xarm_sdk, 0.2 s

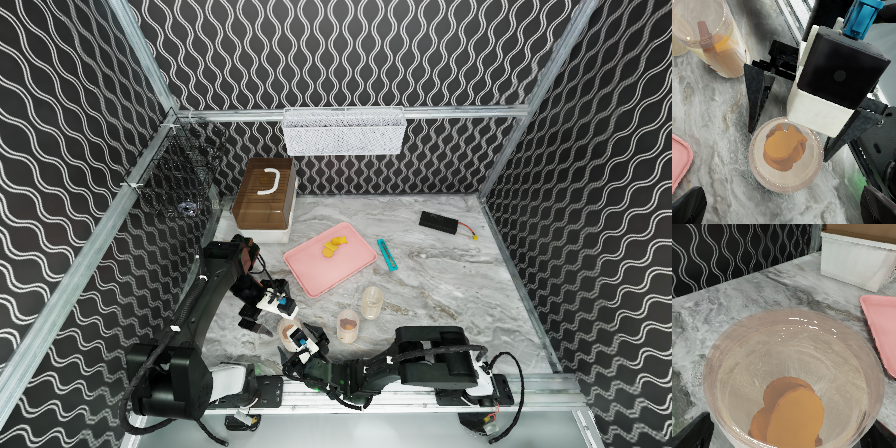R 126 179 75, 70 65 -29, 68 -73 0, 88. L 149 205 178, -22 -48 -85, -90 43 -1, 92. Camera -120 53 893, 63 0 -78, -1 -100 -1
right.set_servo_cartesian([126.2, 178.6, 74.6, 179.5, -73.3, 43.6])
right.set_gripper_position(798)
left.set_servo_cartesian([149.1, 205.1, 178.0, -179.6, -31.9, -115.7])
left.set_gripper_position(837)

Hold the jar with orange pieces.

right.set_servo_cartesian([133.2, 185.9, 67.0, 178.1, -74.8, 46.3])
right.set_gripper_position(800)
left.set_servo_cartesian([143.0, 195.8, 154.8, -179.7, -37.1, -115.8])
left.set_gripper_position(744)
